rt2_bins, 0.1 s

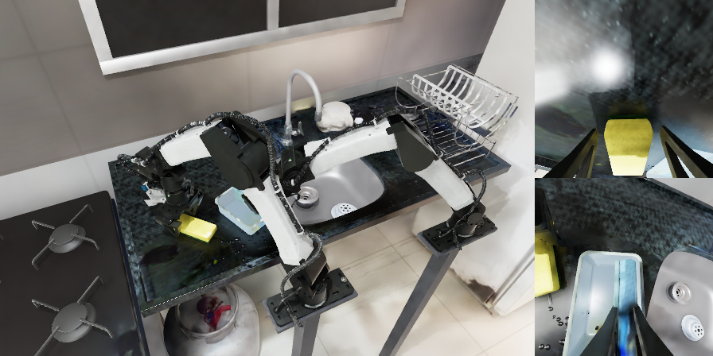R 300 247 70, 65 14 -74, 36 -92 14, 18. L 335 436 21, -2 -1 -100, 67 -75 -1, 80. Camera -346 503 794, 66 -31 -69, -42 -91 0

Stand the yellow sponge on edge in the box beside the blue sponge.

0 127 127 127 129 128 128 218 128 128 128 128 128 128 37
